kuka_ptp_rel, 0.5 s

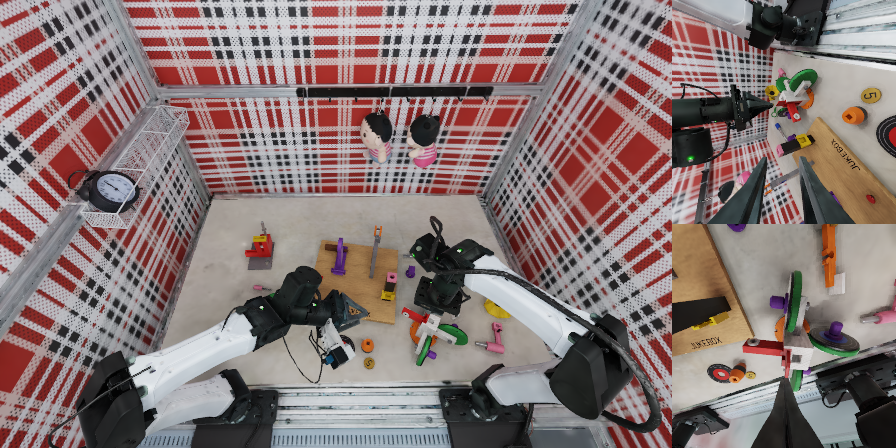R joints 31 79 64 -75 0 55, 193 -188 148, 0 1 -100, -41 -91 -1, 0. L joints -49 62 38 -11 30 104, 152 3 203, 9 -87 -48, -14 47 -87, 35. Camera -126 56 880, 64 0 -77, -1 -100 0

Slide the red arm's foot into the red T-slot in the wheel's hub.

R: PTP_REL {A1 0.02, A2 -0.06, A3 -0.53, A4 0.50, A5 0.00, A6 0.02}
L: GRIP(34.7)
